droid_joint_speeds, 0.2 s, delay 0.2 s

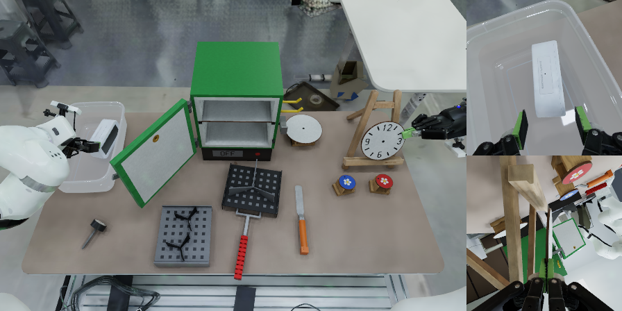R joints -30 35 -2 -84 52 66 73, 556 -506 156, -15 93 -33, -90 1 43, 4. L joints -34 -12 40 -149 -38 175 56, 558 477 102, 61 -12 -79, -22 -98 -2, 65. Camera 1 -1 867, 56 1 -83, 1 -100 -1

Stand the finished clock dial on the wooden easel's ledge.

[0.01, 0.13, 0.04, 0.15, 0.03, 0.01, 0.04, 1.00, 0.00, 0.00, 0.00, 0.00, 0.00, 0.00, 0.00, 0.25]
